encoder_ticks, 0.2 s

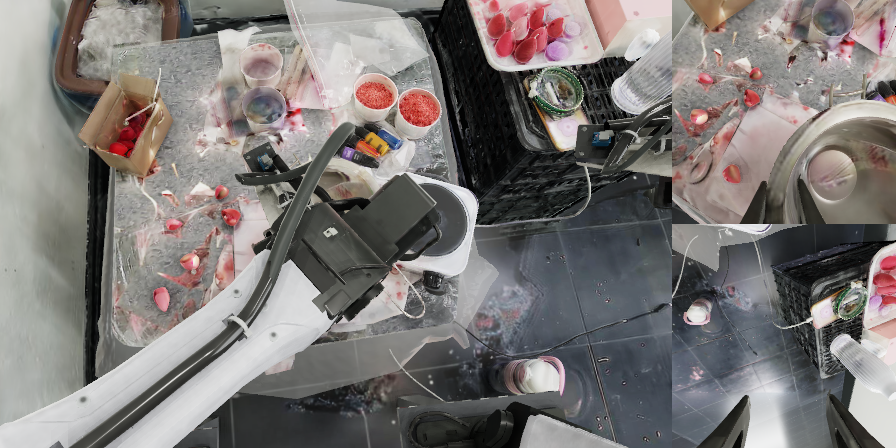R joints -26 86 93 -79 1 -105, 280 -370 255, 28 -15 -95, 94 -17 30, 53. L joints -53 99 76 -59 -32 -77, 275 12 135, 50 23 -84, 44 -90 2, 19. Camera 118 1 682, 28 -8 -96, -10 -99 5
1750,3025,3105,1151,2058,854,53,1441,3179,2908,1380,1685,1167,19

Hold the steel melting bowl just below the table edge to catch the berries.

1750,3025,3105,1151,2058,854,50,1487,3086,2834,1431,1696,1262,1
